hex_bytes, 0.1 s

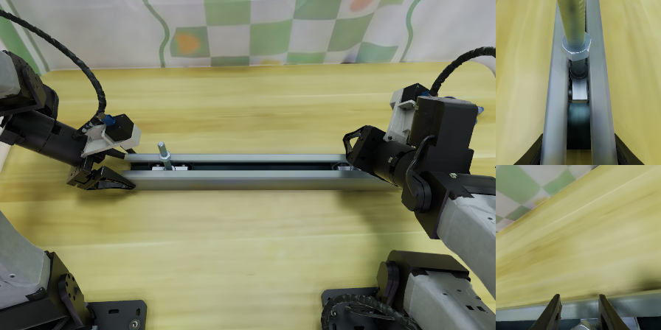R 197 478 357, -21 61 76, 88 46 -12, 38. L -199 528 329, 71 71 1, 2 0 -100, 55. Camera 554, 1 84 55, 100 -2 0

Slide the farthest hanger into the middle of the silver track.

7AB77481980080080093F800800800800800800DB3
